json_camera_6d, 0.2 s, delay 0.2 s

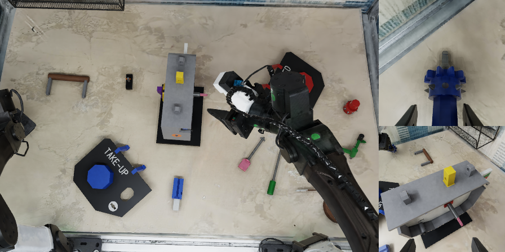R 68 -54 803, -72 -29 63, 53 -82 23, 57. L -482 9 998, -41 -4 91, 64 -73 26, 43. Camera 1002, 1 -30 -95
{"right": {"position": [0.068, -0.054, 0.803], "rotation": [-0.444, -0.501, -0.743, 0.529, -0.816, 0.233], "gripper": 0.057}, "left": {"position": [-0.482, 0.009, 0.998], "rotation": [-0.652, -0.685, -0.325, 0.637, -0.728, 0.255], "gripper": 0.043}}

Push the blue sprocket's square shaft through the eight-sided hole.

{"right": {"position": [0.068, -0.054, 0.803], "rotation": [-0.444, -0.501, -0.743, 0.530, -0.815, 0.233], "gripper": 0.058}, "left": {"position": [-0.479, 0.007, 1.000], "rotation": [-0.647, -0.696, -0.311, 0.655, -0.716, 0.240], "gripper": 0.043}}
